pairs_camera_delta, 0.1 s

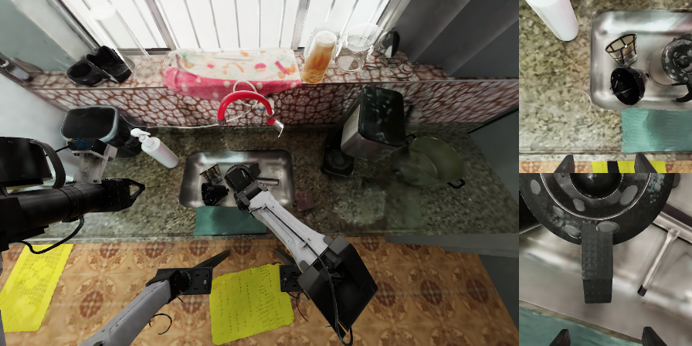R -47 103 626, -10 16 98, 92 -36 16, 53. L -333 40 377, -1 -8 100, 100 -3 1, 45. Camera 675, 1 -38 -92

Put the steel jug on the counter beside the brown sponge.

R: position x=-4 y=+1 z=+6 rotation rx=-0.3 ry=+0.1 rz=+0.3 grip=+1 | L: position x=+0 y=+0 z=+0 grip=-1
